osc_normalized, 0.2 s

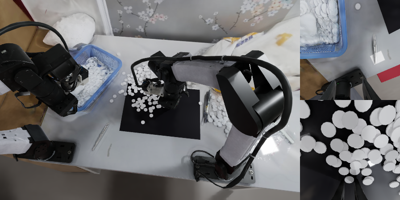R 220 -116 13, -1 -2 -100, 95 -32 -1, 14. L 118 208 145, 7 -4 -100, -51 -86 0, 39. Camera -106 -81 704, 44 6 -90, 11 -99 -1

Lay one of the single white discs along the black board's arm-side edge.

[-0.006, -0.001, 0.052, -0.007, 0.010, -0.003, 0.79, 0.000, 0.000, 0.000, 0.000, 0.000, 0.000, 0.12]
